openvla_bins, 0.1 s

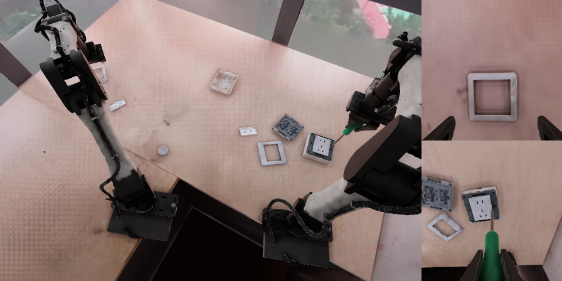R 396 -40 635, 1 46 89, 86 45 -24, 21. L -470 -298 886, -16 10 98, 93 -31 19, 93. Camera 733, 0 -45 -90

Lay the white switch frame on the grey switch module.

128 129 129 128 128 128 0 127 128 130 128 129 128 254
